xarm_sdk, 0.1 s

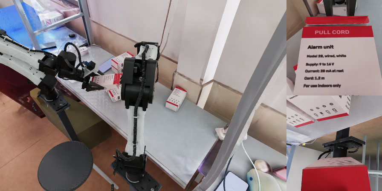R 243 -7 166, -39 64 -66, -78 -61 -14, 18. L 187 77 143, 63 -67 -40, -77 -61 -19, 65. Camera -179 -510 750, 51 45 -73, 66 -75 0
right.set_servo_cartesian([243.4, -6.7, 165.5, -168.1, 47.3, -43.0])
right.set_gripper_position(167)
left.set_servo_cartesian([187.0, 76.7, 142.6, -155.2, -63.7, -74.2])
left.set_gripper_position(590)

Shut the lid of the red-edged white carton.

right.set_servo_cartesian([239.8, 5.7, 165.7, -165.7, 45.9, -41.0])
left.set_gripper_position(564)
